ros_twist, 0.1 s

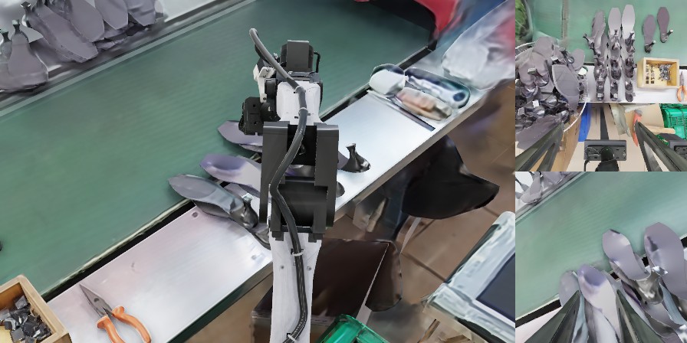R 447 -606 141, 67 -10 -73, -42 -87 -26, 45. L 273 272 339, 49 -1 -87, 1 -100 2, 92. Camera -192 16 878, 51 -51 -69, -69 -72 1

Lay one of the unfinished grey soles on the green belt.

right_twist: {linear: {x: -0.059, y: -0.169, z: -0.025}, angular: {x: -0.03, y: -0.08, z: -0.24}}
right_gripper: {position: 0.046}
left_twist: {linear: {x: 0.000, y: 0.000, z: 0.000}, angular: {x: 0.00, y: 0.00, z: 0.00}}
left_gripper: {position: 0.092}
